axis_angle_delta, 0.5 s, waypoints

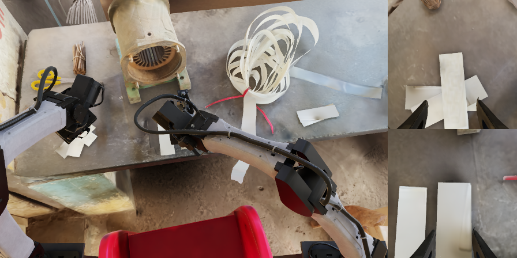R 377 26 33, 51 7 -86, 14 -99 0, 42. L 376 357 54, 27 39 -88, 79 -62 -3, 59. Camera -1 8 866, 41 -1 -91, -1 -100 0

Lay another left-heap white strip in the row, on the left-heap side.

right position: -0.2 0.6 -0.3; rotation: 0.56 0.40 -0.73 0.1; gripper: 3.5
left position: 0.3 0.3 -1.9; rotation: -0.03 0.06 1.00 4.4; gripper: 6.0
